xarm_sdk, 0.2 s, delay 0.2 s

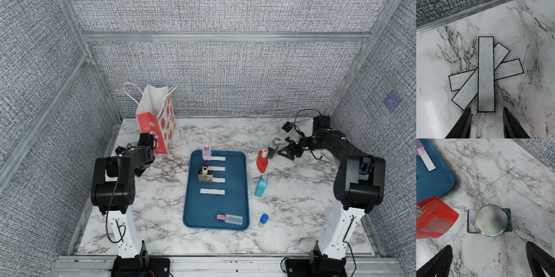R 476 -271 105, 42 56 -71, 80 -60 0, 85. L 406 409 33, 25 53 -81, 92 -39 3, 37. Camera -119 58 896, 63 1 -78, 1 -100 -1
right.set_servo_cartesian([476.0, -271.2, 104.7, 179.8, -44.8, 53.6])
right.set_gripper_position(760)
left.set_servo_cartesian([405.8, 409.4, 32.6, 178.1, -35.9, 68.1])
left.set_gripper_position(333)

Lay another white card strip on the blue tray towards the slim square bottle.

right.set_servo_cartesian([476.0, -271.2, 104.6, 179.8, -44.8, 53.6])
right.set_gripper_position(763)
left.set_servo_cartesian([406.9, 410.3, 18.3, 179.3, -35.5, 66.9])
left.set_gripper_position(328)
